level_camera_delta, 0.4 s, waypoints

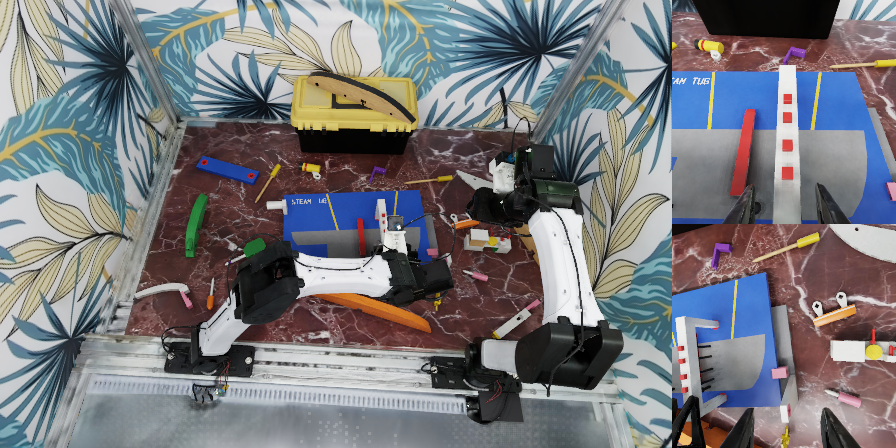R 317 754 466, -19 87 45, 97 25 -7, 41. L 127 852 432, -4 53 85, 100 0 5, 38. Camera 979, 1 87 50, 100 -1 0

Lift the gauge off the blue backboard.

R500500500500500500501 L501515521498501500501
